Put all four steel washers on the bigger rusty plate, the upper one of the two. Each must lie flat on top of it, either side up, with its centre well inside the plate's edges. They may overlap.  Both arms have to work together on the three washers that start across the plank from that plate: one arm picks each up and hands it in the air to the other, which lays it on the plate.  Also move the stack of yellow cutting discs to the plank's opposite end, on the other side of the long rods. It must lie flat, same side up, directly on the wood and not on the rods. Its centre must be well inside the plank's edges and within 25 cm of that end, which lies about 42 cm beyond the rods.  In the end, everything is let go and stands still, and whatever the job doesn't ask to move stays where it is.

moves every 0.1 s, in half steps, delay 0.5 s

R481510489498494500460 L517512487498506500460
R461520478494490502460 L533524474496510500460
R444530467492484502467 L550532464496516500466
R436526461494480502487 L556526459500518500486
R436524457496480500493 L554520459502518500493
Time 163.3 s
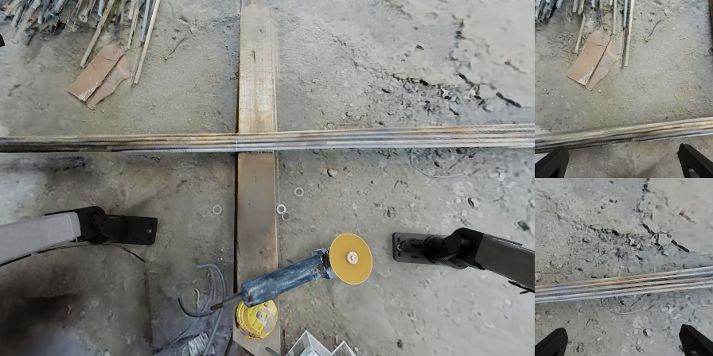C580 R613564296510586550600491496092 L390560314505587549600498493092

R436524457496480500500 L552524461502520500500
R438528457494478500500 L552528463502520500500
R442528459494478500500 L552530465500522500500
R444530459494478498500 L552528465502522500500
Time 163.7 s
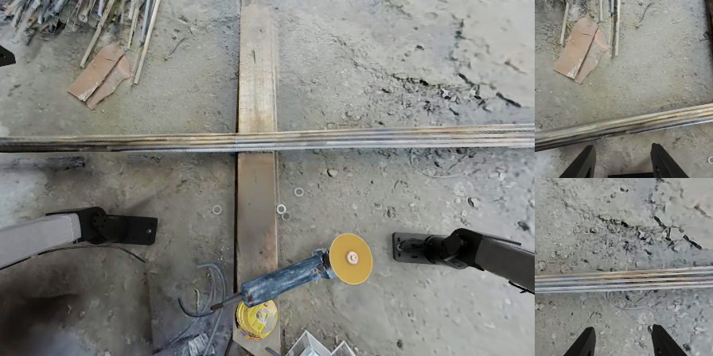C580 R608568293505588546600492504044 L396566310509590544599497486044

R442530459494476498500 L552526467502524500500
R442530461494474498500 L552528465502524502500
R444528463496474498500 L552528465502526502500
R446528463496472496500 L552530465500526502500
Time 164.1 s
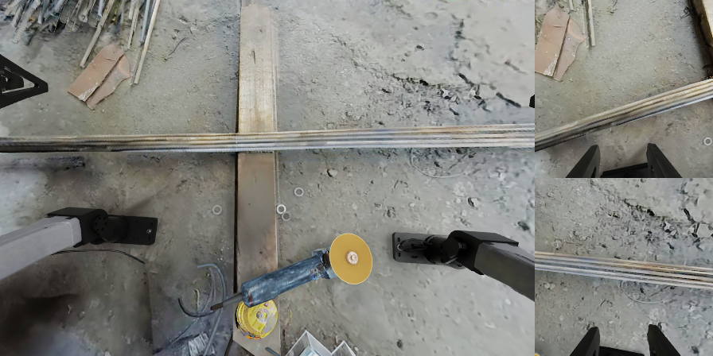C580 R597573287497590543598494518041 L405572303515591539596496472040

R444528465496472496500 L550530466500526502500
R444528467498470496500 L552532465500528500500
R444530467498470496500 L552532465502528500500
R446530467498470496500 L552530465502530500500
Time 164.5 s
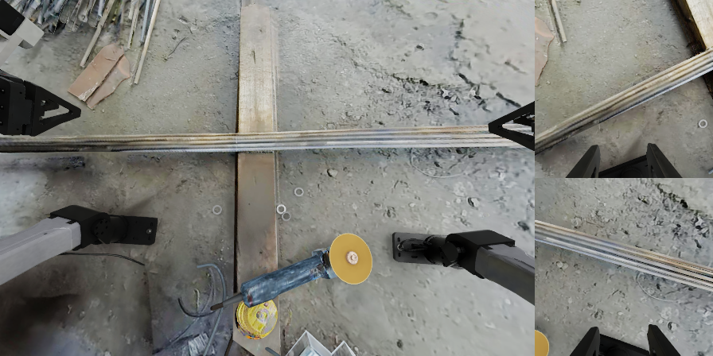C580 R586579280490593536593496537041 L416579295521592533589495455040

R446528469500470496500 L554530467502530500500
R447528471500470496500 L554530467502530502500
R445530471500470494500 L554532467502530502500
R443530471498470494500 L554532467502528502500
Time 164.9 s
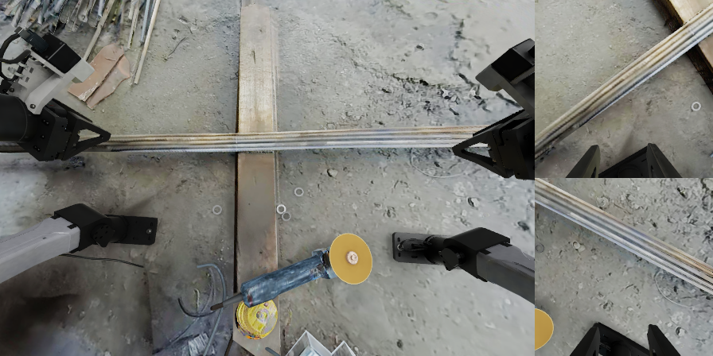C580 R578584274485594529585497553041 L424584289525593526581495441040

R443534473498472492500 L555534469502528502500
R443538475498474492500 L557536469500526502500
R443538473498474492500 L557538469500526504500
R441536473500474492500 L559538469500526504500
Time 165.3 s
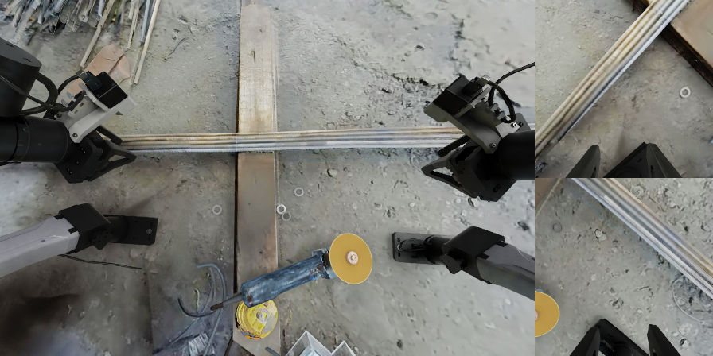C580 R568589268481596523570497571041 L435591281528595517565495424040

R441536473500476492500 L559538469502524502500
R441538473500478490500 L559538469502524502500
R443538473500480490500 L558538467502522502500
R443540475500480490500 L559542469502520504500
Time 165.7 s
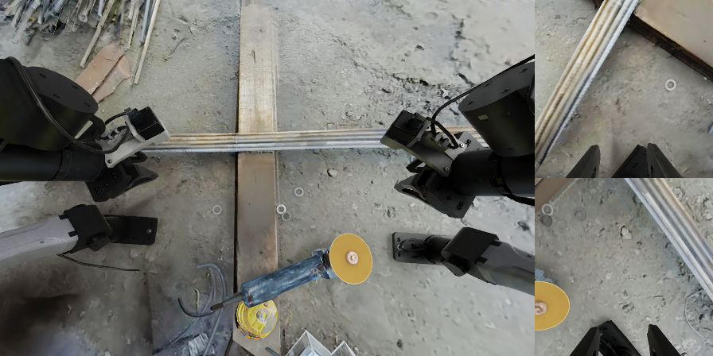C580 R560594263481597517557497582040 L443596276528595512552495415040

R443540475502482492500 L557546469502518504500
R445544477502484492500 L553552473502514504500
R447548479504486492500 L549558476502512502500
R457554484504490492500 L541564480502508502500
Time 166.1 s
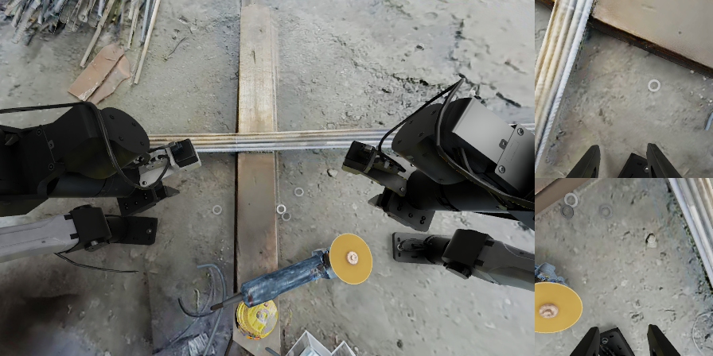C580 R550599258483598511543497590040 L452602269527596506537495407040

R465554490504494492500 L533564486502504502500
R480544495504498494500 L526548493
R490536498504502494500 L520540497504500498500
R498530502504504494500 L516536499
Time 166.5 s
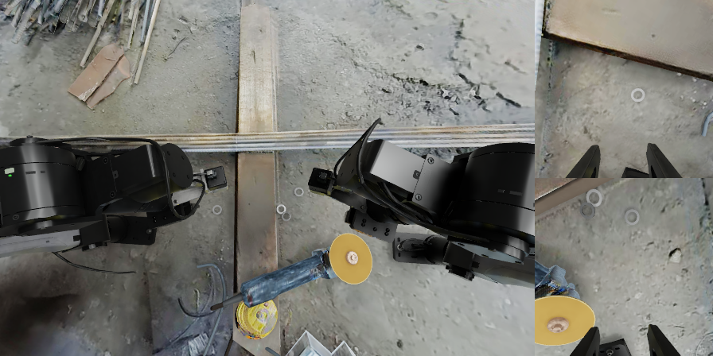C580 R541606253486599507531497595040 L460610263524597502526496403040

R502528502502504494500 L512536499
R504528502502502492500 L510534500
R506522500502502492500 L508524500
R506516500502502494500 L506520500
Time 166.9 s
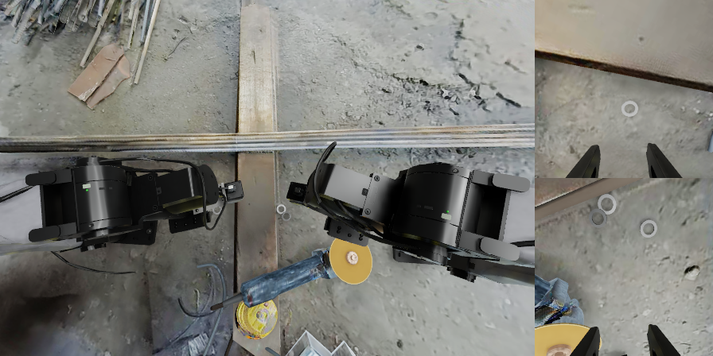C580 R536613251489599507526496597040 L464620260521598500522496403040

R508512500502502494500 L504520500
R508510500502502494500 L502524500
R508510500502502494500 L500526500
R510510500502502494500 L500526500
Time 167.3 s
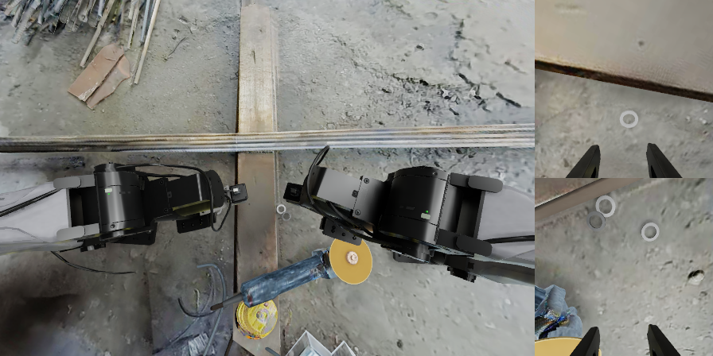C580 R535616251490599507527496596040 L466624260522598501522496402040

R510510500502500494500 L500518500
R510510500502500494500 L500512500
R510508500502500492500 L500508500
R510508500502500492500 L498508500
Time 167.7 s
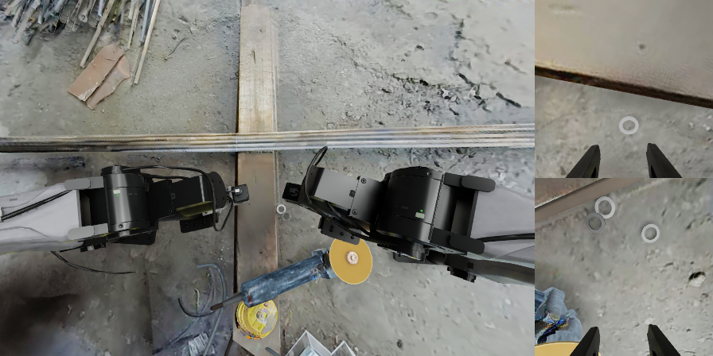C580 R534617251490599507527496596040 L466627260523597501522496402040

R510508500502500492500 L498508500
R510508500502500494500 L496508498
R510506500502500494500 L496508498
R510506498502500494500 L496508498
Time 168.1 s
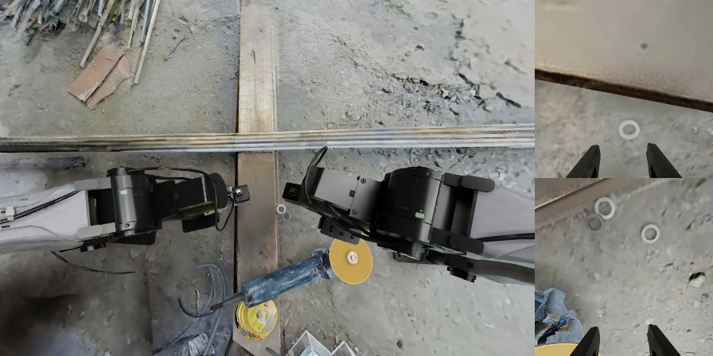C580 R534617251489599507527496596040 L466629260523597501522496402040

R510506498502500494500 L496508498
R508506498 L496508498
R508506500 L496506500
R508506500 L498504502
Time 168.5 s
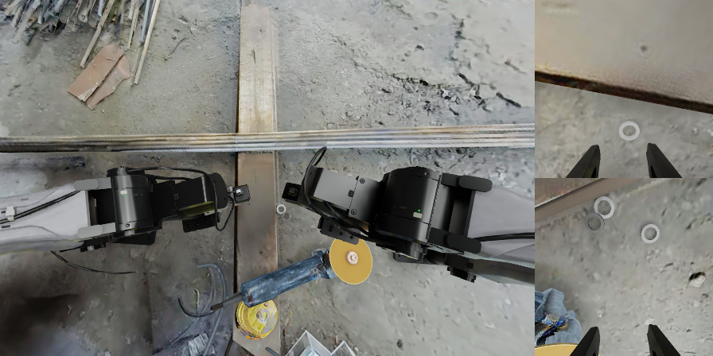C580 R534617251490599507527496596040 L467629260524597501522496402040

R508506500
R508506500
R508506500
R508506500
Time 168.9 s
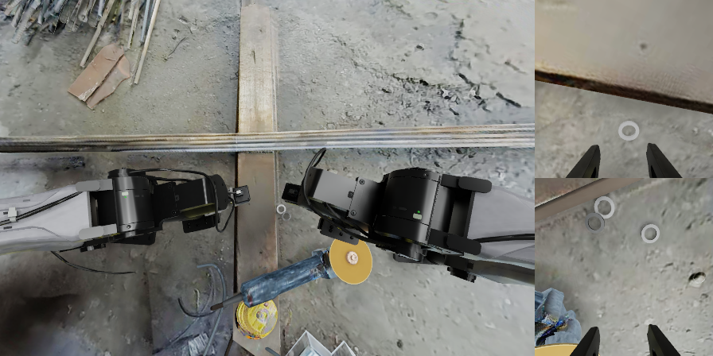C580 R534617251490599508527495596040 L466629260523597502522497402040

R506504498
R506502498
R506502498
R506502498
R506502498
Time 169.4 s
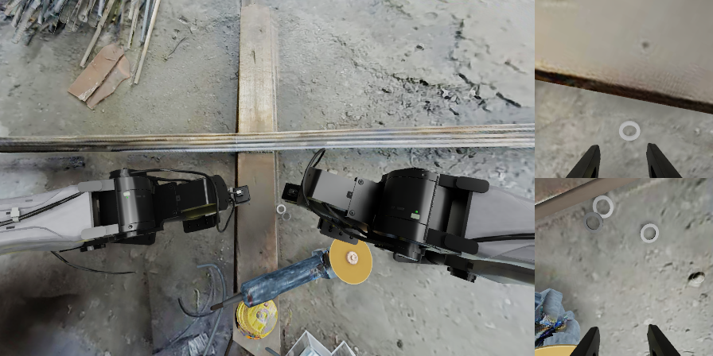C580 R534617252491599508527495596040 L466629260522597502522497403040

R506502498
R504502498
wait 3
L502516494498504508500
L503532488497506514500
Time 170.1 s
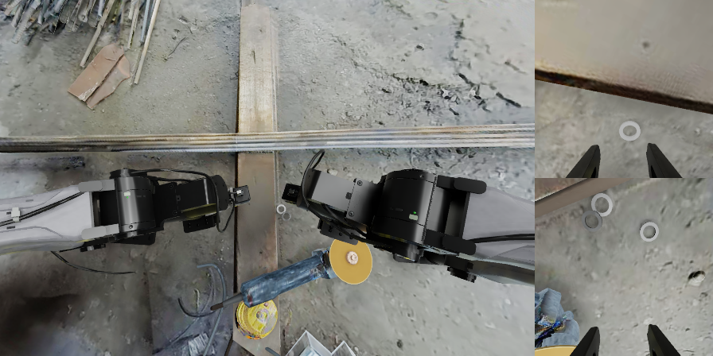C580 R535618251491599508527494596040 L466630260522597502522497403040

L505544486495508520500
L509540486495508518500
L512526489497506512500
L512518493498504508500
L508514494498504508500
L504516496498502508500
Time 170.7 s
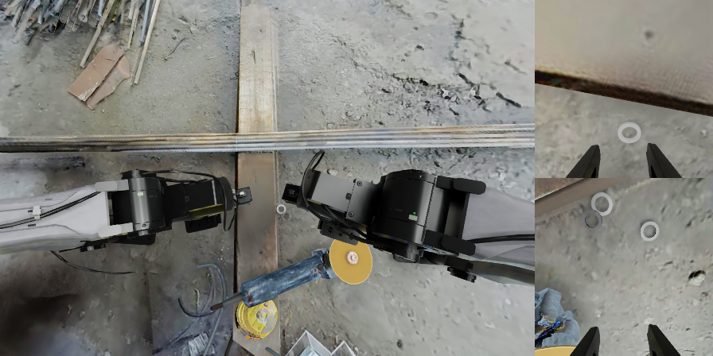C580 R535618251492599508527494596040 L465634259515599500521497402040

L500520494496502510500
L494528494497502512500
L492532494497502512500
L490536492497502512500
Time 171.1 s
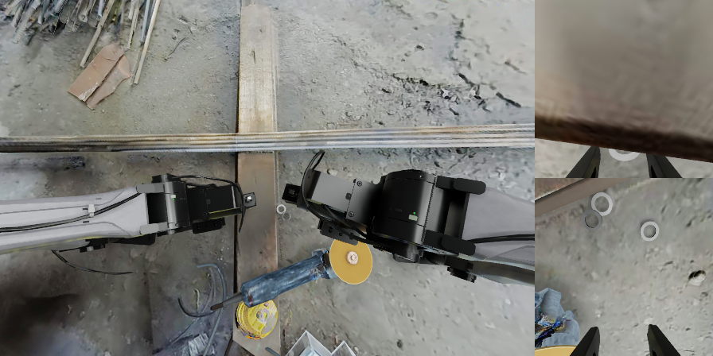C580 R535618251492599508527494596040 L464641258505600498520497402040

L490536492497502512476
L490538492496502510476
L490532500502502508487
L488530503502502508493
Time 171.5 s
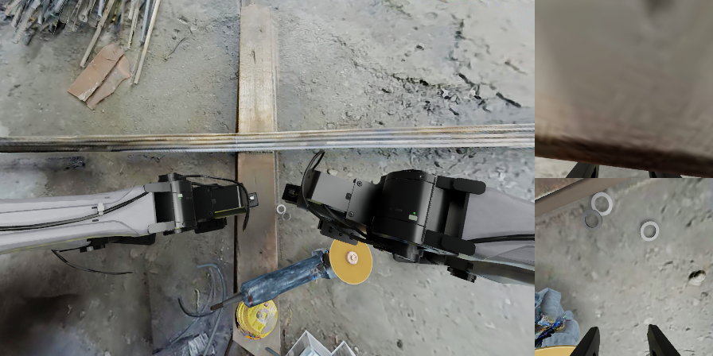C580 R535618251492599508527494596040 L464641258502600498520497402040

L492522502502502504493
L496514504504502500493
L496488504
L496462504504504500490
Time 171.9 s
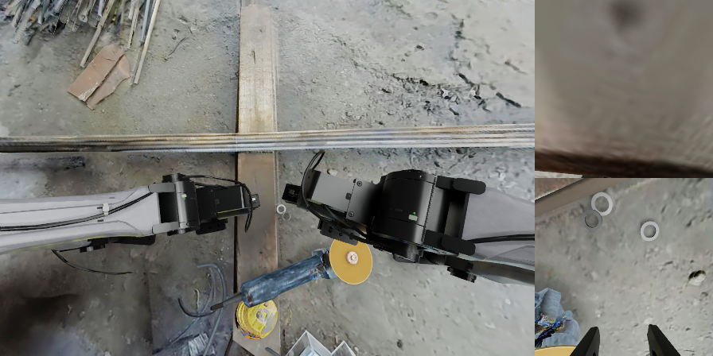C580 R535618251492599508527494596040 L465641256501600496520495402024

L494432506504508500490
L496404506504510498504
L494398504502510498500
L475400515500506502490
L453408524498502506490
L447420527498500508504
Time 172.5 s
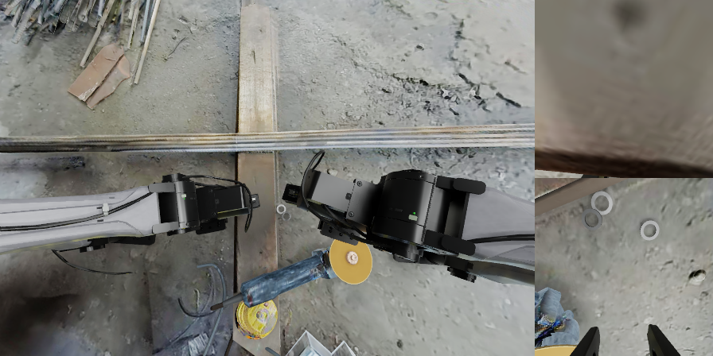C580 R535618251492599508527494596040 L465641257501600496520496402024

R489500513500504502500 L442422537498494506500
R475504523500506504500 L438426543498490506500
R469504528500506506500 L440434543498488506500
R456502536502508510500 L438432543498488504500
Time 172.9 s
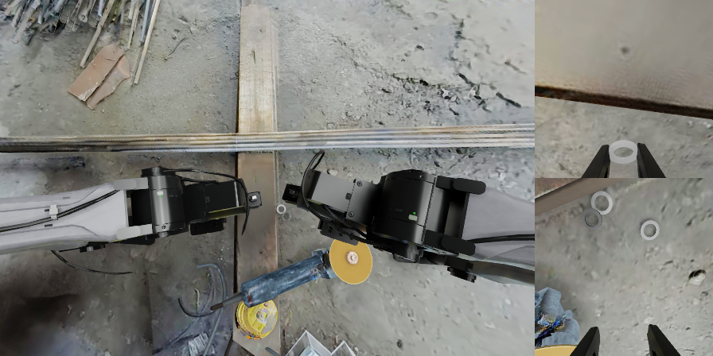C580 R535618251492599508527494596040 L467628258507600498518497402024

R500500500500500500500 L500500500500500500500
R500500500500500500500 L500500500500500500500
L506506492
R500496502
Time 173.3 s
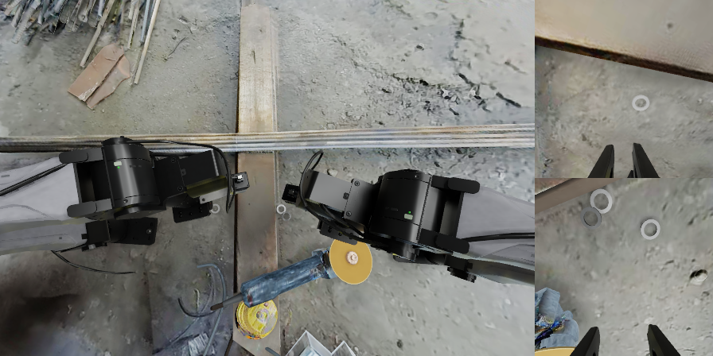C580 R535619251494600508527494596040 L462619266506600499525497403017

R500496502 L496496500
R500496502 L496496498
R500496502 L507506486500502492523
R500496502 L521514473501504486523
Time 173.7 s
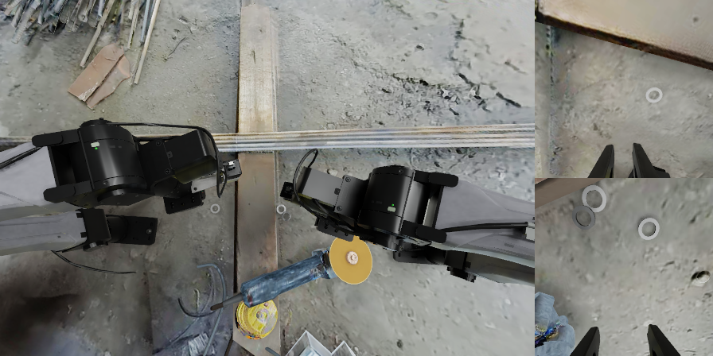C580 R535621252496600507528494596040 L459617269506600500528498404017

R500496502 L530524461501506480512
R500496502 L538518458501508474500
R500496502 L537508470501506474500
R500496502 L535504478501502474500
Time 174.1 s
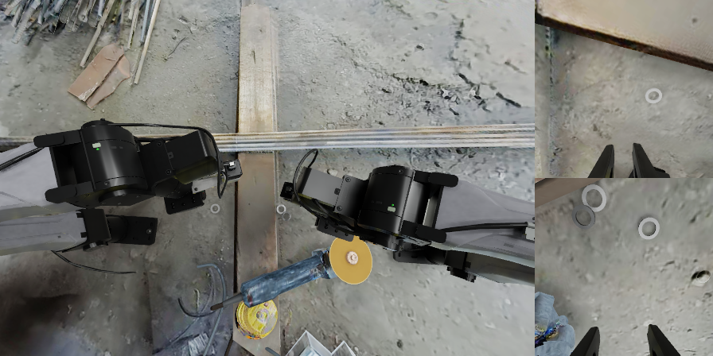C580 R535621252496600507528494596040 L460617269506600500528499404022

R500496502 L533504480499502476500
L527506481499502478500
L525504483497502480500
R498496500 L521496485497502484500
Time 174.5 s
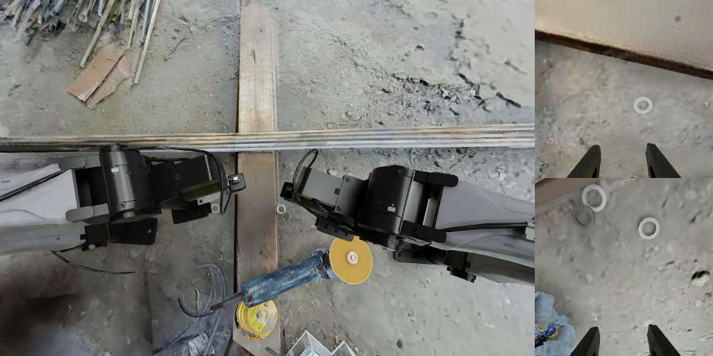C580 R535621252496600507528494596040 L461623264510599501524498403039

L519494487497502486500
L517496487497502488500
L511502487496502490500
L511504487496504492500
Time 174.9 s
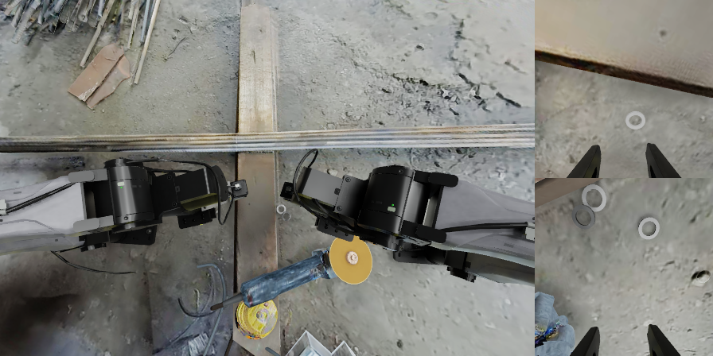C580 R535621252496600507528494596040 L464627262517599502523498403039

L509502488496504492500
L509498488496504494500
L507496488496504494500
L507494488496504494500
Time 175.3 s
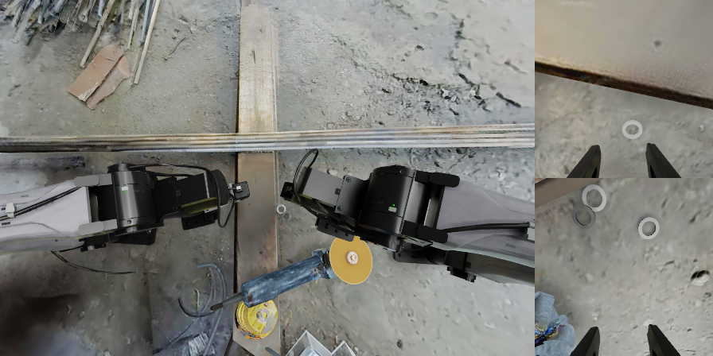C580 R535621252496600507528494596040 L466628261520598503523498403039

L505494488496502496500
L505496488496502496500
L505494488496502496500
L503494488496502496500
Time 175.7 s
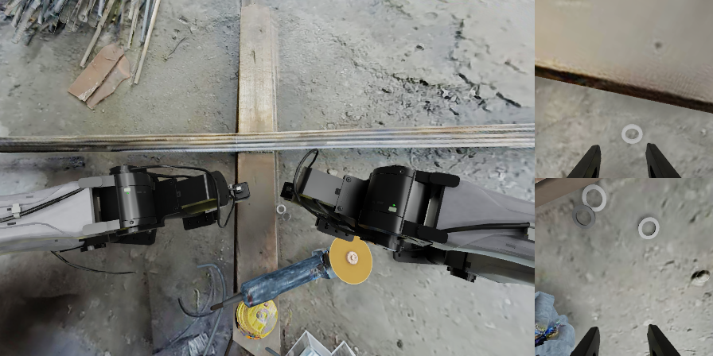C580 R535621252496600507528494596040 L466629261522598503523498403039

L503494488496504496500
L504494490496504496500
L504494490496504496500
L504494490496504496500
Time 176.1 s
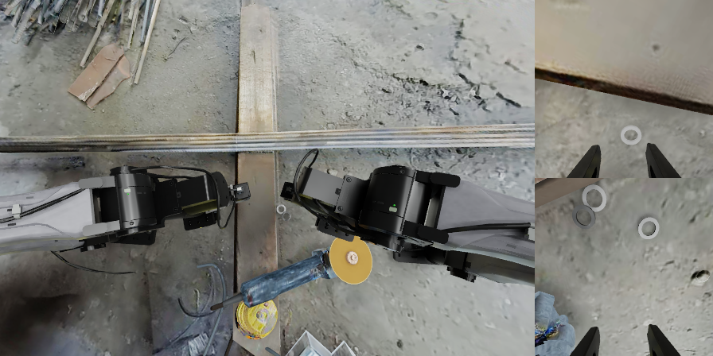C580 R535621252496600507528494596040 L466629261522597503523498403039

L504494490496504496500
L504494490496504496500
L504496490496504496500
L502496492
L502494494
L502494496
L504492498
L504492498
L504492498
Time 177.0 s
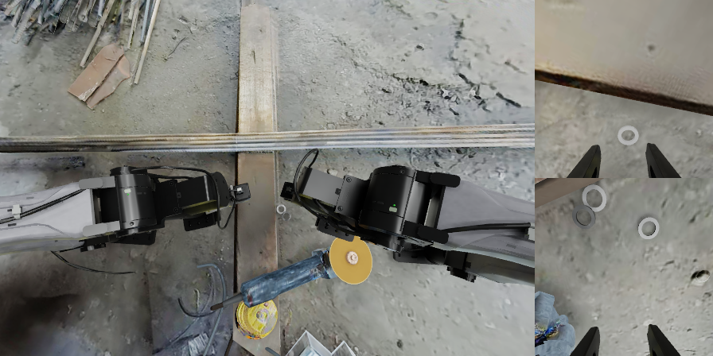C580 R535621252496600507528494596040 L466629260522597502523496403039

L504492498
L504492498
L504492498
L502494498
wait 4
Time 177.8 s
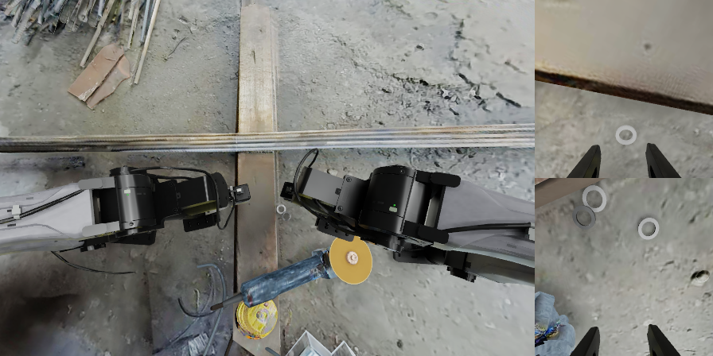C580 R535620252496600507528494596040 L467629260523597501523496403039

L496516498498502508500
L494532494497502514500
L490548490495502522500
L485558489493502526500
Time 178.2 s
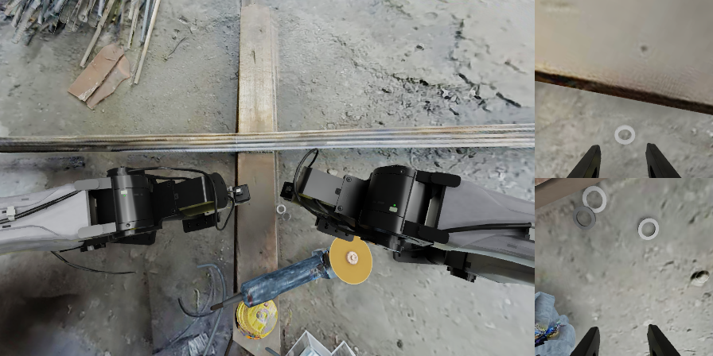C580 R535620252496600507528494596040 L467629260524597501522495403039

L486552493495502524500
L486542497495500520500
L488538497497500516500
L488536497497500516500
L486536497497500516500
L484536497497500518500
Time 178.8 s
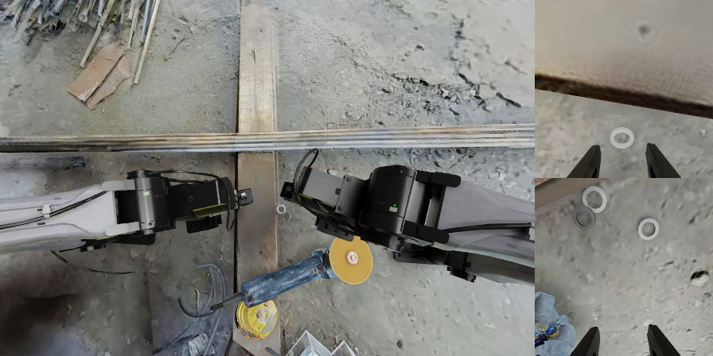C580 R535620252496600507528494596040 L465635258514599498521495402039

L484532497497500516500
L484530497497500516500
L484530497497500516477
L484530497497500514477
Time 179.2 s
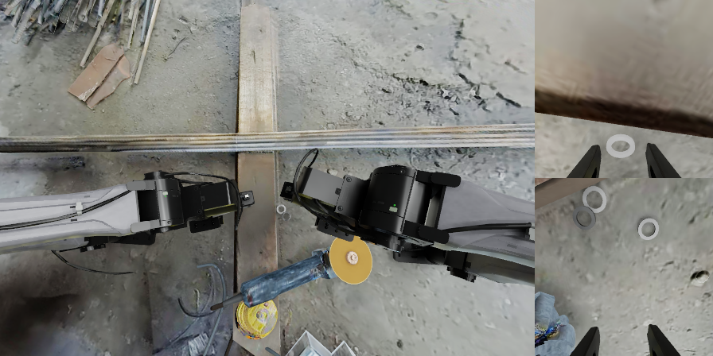C580 R535620252496600507528494596040 L464640258508600497521495402039

L484526497497500512487
L484524499499498512493
L488516499498498508493
L492508500500498504493
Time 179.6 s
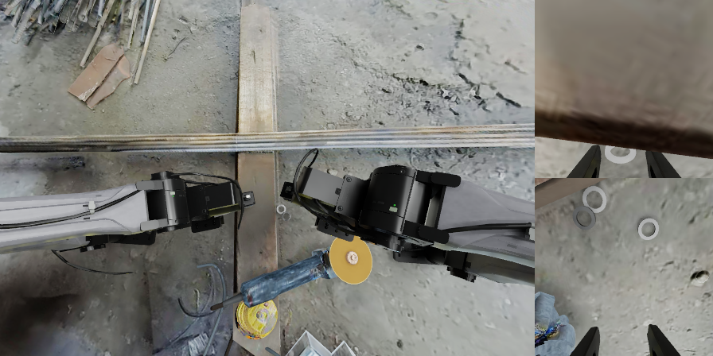C580 R535620252496600507528494596040 L463641258505600496521495402034

L492508500
L492508500
L492508500
L490508500
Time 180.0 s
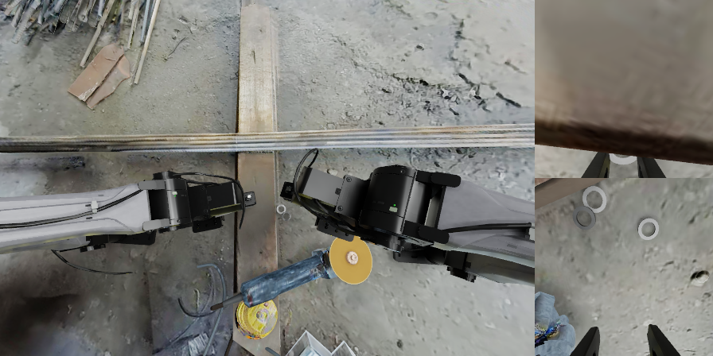C580 R535620252496600507528494596040 L464641258505600496521495402024

L492508500
L492508500
L492508500
L492508500
L492508500
L492508500
L492508500
L492508500
L492484500
L492460500500502504490
L494434502500504502490
L494410502500508502490
L492396508502508498504
L483398513500506502500
L463408522500500506490
L454414534498494508490
R483500515500504504500 L444422545498488508490
R463500530502506510500 L440426549498486506504
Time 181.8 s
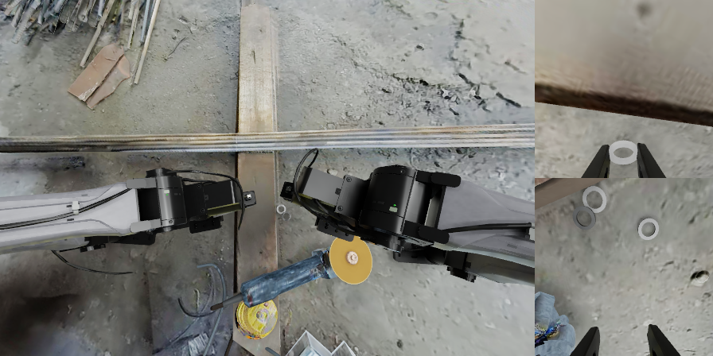C580 R535620252496600507528494596040 L465635258506600496519495402024

R446500545503510512500 L438430549500484504500
R437510555503510514500 L438432549500482504490
R431524557503510514500 L440432549500482504490
R429530557503510516500 L442434551500480504490
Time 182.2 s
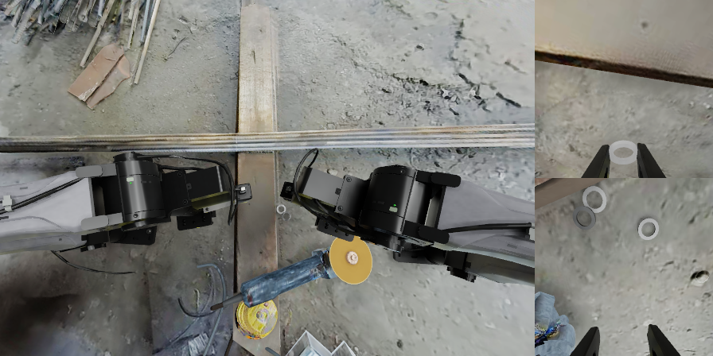C580 R535620252495600507528494596040 L463623261508600497520495402024

R432544547503506514500 L440438551500480502504
R440560541503506514500 L436442551500478502500
R455566528501504512500 L436444551500478502490
R467568520500502510500 L436446549500478502490
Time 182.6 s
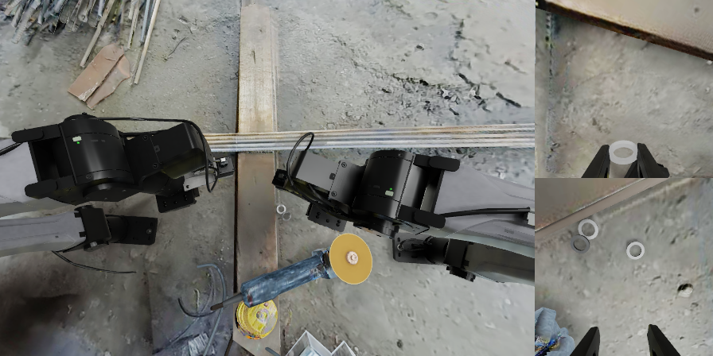C580 R528619259490599510533494594040 L455614271508600498532496406024

R483556511 L438452551500476502490
R490548504 L436458551500476502504
R494538502 L436464551498476502500
R496536502 L438470551498478502490
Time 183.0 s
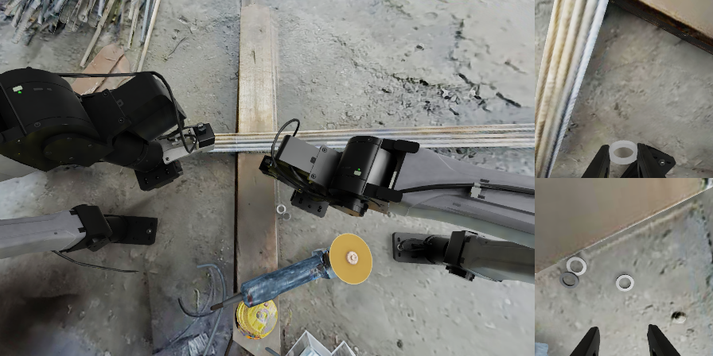C580 R521624264486598512536494593040 L447608281508600500546496411024

R498536500 L440478553498478504490
R500536500 L440484553496478504490
R502538500 L443488555496480504504
R502538500 L441490555498480502500
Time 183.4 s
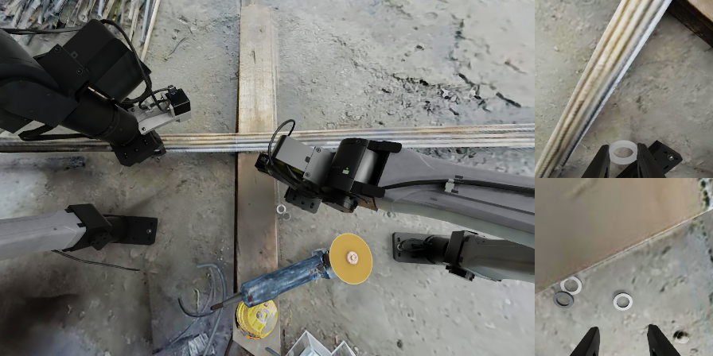C580 R519626266483598513537494593040 L438603291509600503559497419024

R502536500 L443494555498482502490
R502536500 L445498557500484502490
R502538500 L447500563502486500490
R502536500 L449502569504486500504
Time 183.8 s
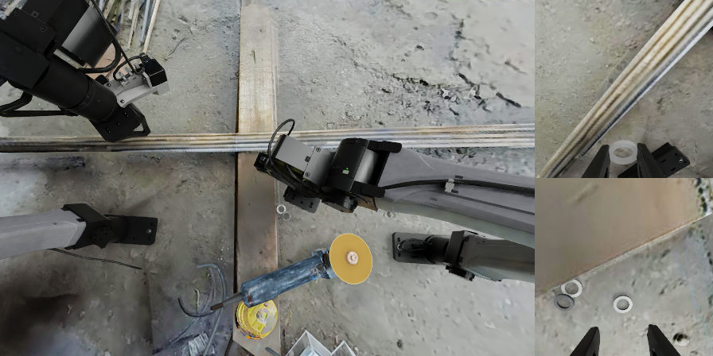C580 R518626266482598514537494593040 L431602300508600504569497428024

R502536500 L449500573506488500500
R502538500 L452500576508490500490
R502536500 L450500577508490500490
R502536500 L448502577508490500490
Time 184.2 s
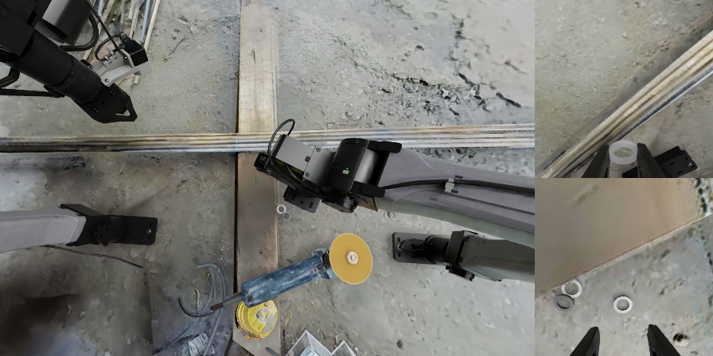C580 R518626266482597514537494593040 L421604308507600502577496437024

R502538500 L446502579508492500504
R502536500 L446502577508494500500
R502536500 L446502577508494502490
R502538500 L446502575508496502490
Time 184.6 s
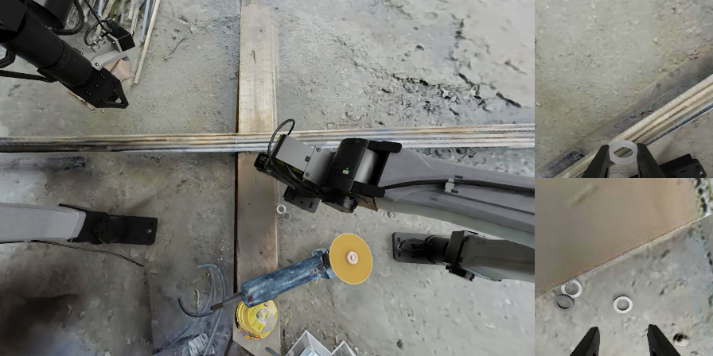C580 R518626266482597514537494593040 L414606317506600502582496443024

R502538500 L446504575506496502490
R502538500 L442504575506496502504
R502536500 L441506573506496502500
R502536500 L439506571506498502490
